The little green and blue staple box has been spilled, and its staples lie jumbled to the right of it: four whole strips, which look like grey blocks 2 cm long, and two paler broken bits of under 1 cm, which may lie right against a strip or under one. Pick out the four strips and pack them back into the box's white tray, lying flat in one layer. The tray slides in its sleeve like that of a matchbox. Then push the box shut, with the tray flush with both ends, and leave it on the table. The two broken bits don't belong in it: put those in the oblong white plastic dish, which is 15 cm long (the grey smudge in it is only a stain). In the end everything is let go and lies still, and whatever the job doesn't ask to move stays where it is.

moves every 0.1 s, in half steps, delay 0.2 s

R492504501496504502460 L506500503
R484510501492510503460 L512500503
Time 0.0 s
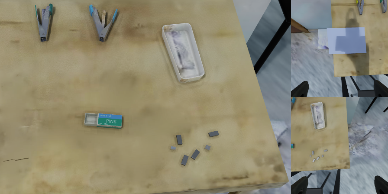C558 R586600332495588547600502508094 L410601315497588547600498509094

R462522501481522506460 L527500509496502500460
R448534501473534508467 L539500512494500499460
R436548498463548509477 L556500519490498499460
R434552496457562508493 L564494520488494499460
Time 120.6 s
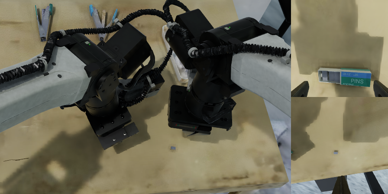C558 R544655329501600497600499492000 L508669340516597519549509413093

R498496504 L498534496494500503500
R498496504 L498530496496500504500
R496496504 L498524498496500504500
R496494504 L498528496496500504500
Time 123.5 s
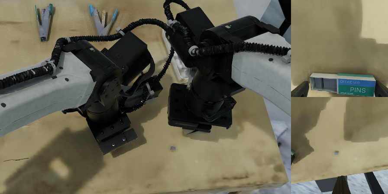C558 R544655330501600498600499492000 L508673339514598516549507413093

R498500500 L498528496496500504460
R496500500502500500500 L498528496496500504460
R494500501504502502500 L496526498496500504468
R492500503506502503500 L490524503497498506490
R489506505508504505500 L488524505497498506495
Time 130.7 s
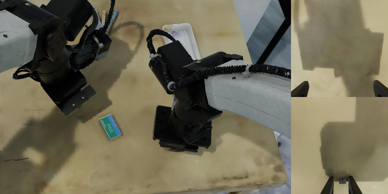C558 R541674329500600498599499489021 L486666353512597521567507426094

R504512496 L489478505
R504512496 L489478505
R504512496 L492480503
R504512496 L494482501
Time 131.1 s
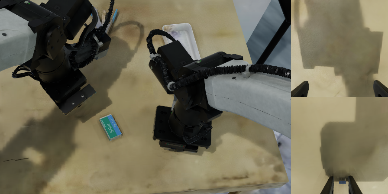C558 R541674329500600498599499489021 L486665353512597520567507426094

R504512496 L496482502
R504512496 L496482502
R504512496 L496482502
R504512496 L496482502
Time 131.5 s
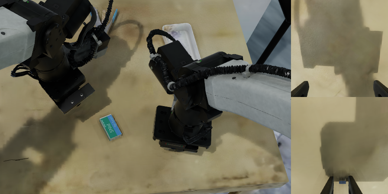C558 R541674329500600498599499489021 L485665354512597520567507426094

R504512496 L496482502
R504512496 L496482502
R504512496 L496482502
R504512496 L496482504
R504512496 L496482502
R504512496 L496482502
R504512496 L496482504
R504512496 L496482502
R504512496 L496482502
R504512496 L496482504
R504512496 L496482502
R504512496496500498487 L496482502
R504512496496500498487 L496482504
R504512496496500498493 L496482504
R504512496 L496482504
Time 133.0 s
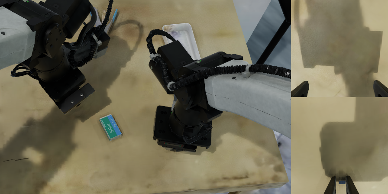C558 R541674329501600498599499489015 L485665354512597520567507426094

R504512496 L496482502
R505512494 L496482502
R505504494 L496484502
R505496494 L496484504
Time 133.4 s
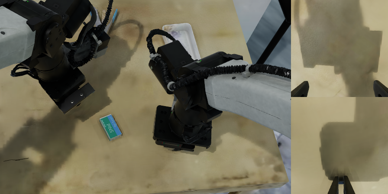C558 R541674329501600499599499489008 L485665354512597520567507426094

R504478496 L496484504
R504458496 L498484504
R506434503 L498484502
R505414514500500500500 L498484502
R507406535506500501500 L498486502
R514406547510500503500 L498486502
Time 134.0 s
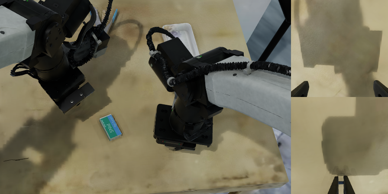C558 R541671329502600497599498489008 L485665354512597520567507426094

R522418568516500503500 L498486502
R529434583518498504500 L498486502
R531454599522496502500 L498486502
R530472611524494502500 L498486502
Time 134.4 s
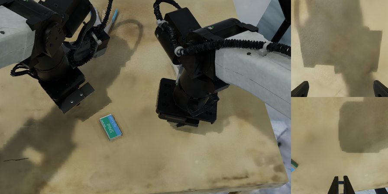C558 R540660338498600503599502487008 L485665354512597520567507426094

R529482621526494500500 L498486502
R528482635532494503500 L498486502
R523476645538494503500 L500486502
R523474645540494506500 L500486502
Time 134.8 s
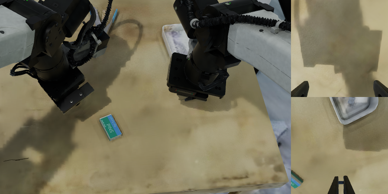C558 R544659352496599509599505487008 L485665354511597520567507426094

R520476634538494503500 L500488504
R519480626536494503500 L500488502
R514484608532496503500 L500488502
R514486594528496503500 L500488502
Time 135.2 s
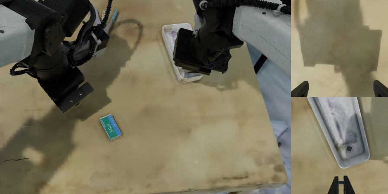C558 R547661370493597522599510488008 L485664354511597520567507426094

R509488573524496502500 L500488502
R507488559520496502500 L502488502
R504488545518496502500 L502490502
R505490539516498501500 L502490502
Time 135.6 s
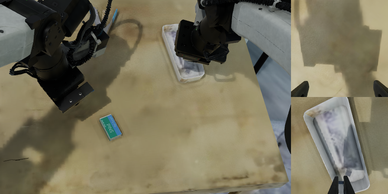C558 R548665378492596528599511489008 L484664354511597520567507426094

R507492533514498501500 L500492500
R508498527512498501500 L500490500
R510502521508498501500 L502490500
R510502519508498499500 L502490500
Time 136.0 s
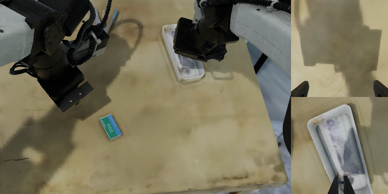C558 R548665381491595531599513490008 L484664354511597520567507426094

R510498519508498499500 L500490502
R511494517508498499500 L500492500
R511492517506498499500 L502490500
R511492517506498499500 L502490500
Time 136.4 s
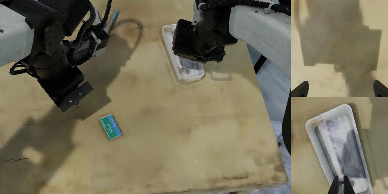C558 R548667382491594532599513490008 L484664354511597520567507426094

R511490517506498499500 L502492500
R511490517506498499500 L502492500
R511488517508498499500 L500492500
R511488517508498499500 L502490500
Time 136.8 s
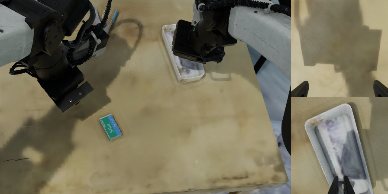C558 R548667382491594532599513490008 L484664354511597520567507426094

R511488517508498501500 L502490500
R511488515506498499500 L502490500
R511488515506498499500 L502490500
R511488515506498499500 L502492500
R511488515506498499500 L502492500
R511488515506498499500 L500492500
R511488515506498499500 L502492500
R511488515506498501500 L502492500
R507488515506500501500 L502492500
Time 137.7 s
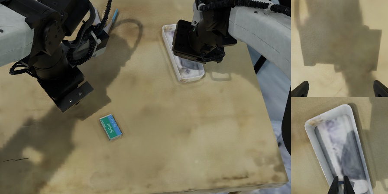C558 R548667382491594532599513491008 L484664354511597520567507426094

R501488512 L502492500
R497488510 L502492500
R497490510 L500492500
R497490510 L500492500
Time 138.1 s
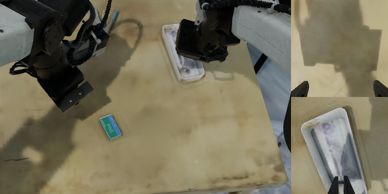C558 R549667382491594533599512491008 L484664354511597520567508426094

R497490508 L500496500
R497490508 L500500500
R497490508
R497490508
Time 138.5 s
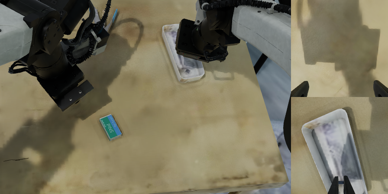C558 R549667383491594533599513491008 L484663354512597521567508426094

R497490508
R497490506
R497494508
R497498508
R497506506
R497516506
R498528502
R498538498
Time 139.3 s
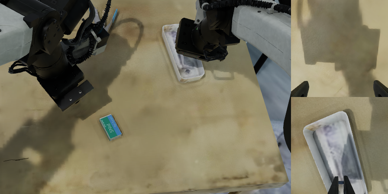C558 R549667384491593535599513491008 L484663354512597521567508426094

R500540498
R500534498
R498522500
R498514500
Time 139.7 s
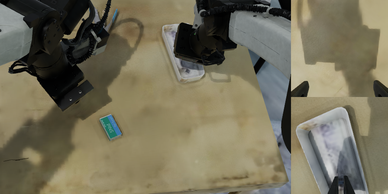C558 R549671384491593534599513491008 L484663354512597521567508426094

R498510500500498500511
R500510498500498500511
R500510496500500500507
R500510496
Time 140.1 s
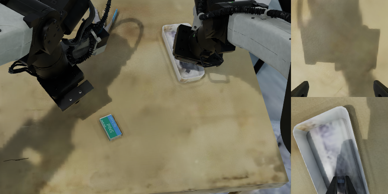C558 R549672384490593535599513491011 L484663354512597521567508426094

R500510496
R500508496
R500504496
R500502496
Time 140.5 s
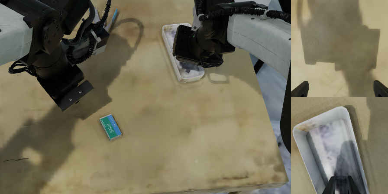C558 R549672384490593536599513492018 L484663354512597521567508426094

R498478498504500500500
R498454502510500503500
R497426506516500503500
R497398510522500506500
R497388510524500506500
R495392506524500506500
R499418492514500503500
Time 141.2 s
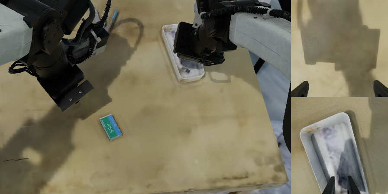C558 R549670385490592538599514492018 L484663354512597521567508426094

R502444480506500501500
R503458464498500500540
R505464448492500497540
R505460442490500497540
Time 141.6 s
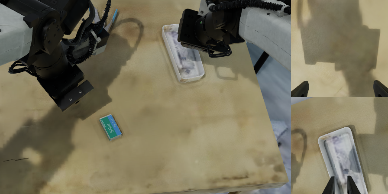C558 R549660386488589544598517493028 L484663354512597521567508426094

R505460440490500497538
R507464446492502497527
R505472448492502497509
R502478460492502497500
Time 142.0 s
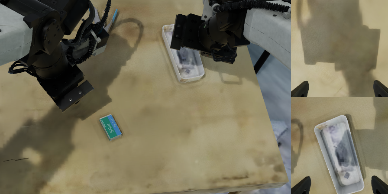C558 R550658380489591540599515492089 L484663354512597521567508426094

R501480470
R498480476
R496480480498500500500
R496482482
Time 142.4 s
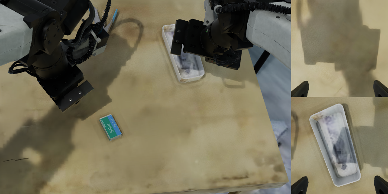C558 R551659376490593536599513492093 L484663354512597521567508426094

R495482484
R495482484
R495480484
R495482484
R495482484
R495482484
R495480484
R495482484
R495480486
R495480486
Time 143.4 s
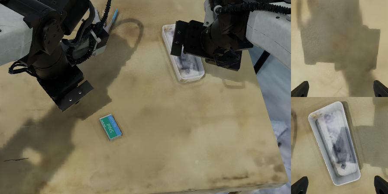C558 R551659376491593535599513492093 L484663354512597521567508426094

R495480488
R495480488
R497478488
R497478488
R497480488
R495478488
R495478488
R497478490
R497478490
R495478489
R495478489
R497478490
R497478490
R495478489
R495478489
R497478490
R497478490
R495478489
R497478490
R497478490
R497478490
R495478489
R495478489
R497480490
R497482492
R499484492
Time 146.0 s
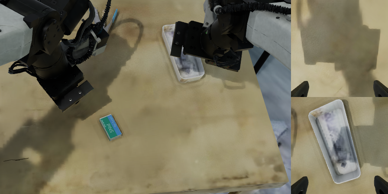C558 R551659375491593534599513492093 L484663354512597521567508426094

R499484492
R497484492
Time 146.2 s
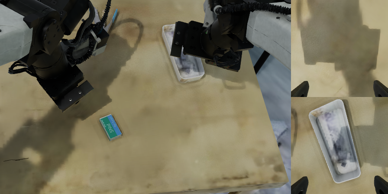C558 R551659375491593534599513492093 L484663354512597521567508426094

done
